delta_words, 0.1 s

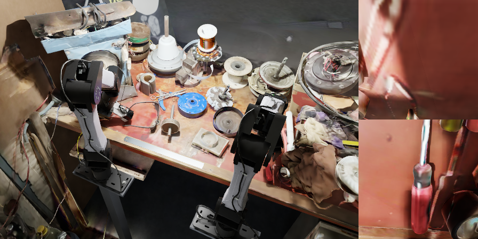R 310 929 603, 19 96 -18, 98 -20 -3, 41. L -315 981 855, -38 90 21, -23 12 -97, 46. Camera 999, 0 77 64, 100 0 0

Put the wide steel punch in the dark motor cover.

R right 0 open 1 L close 44
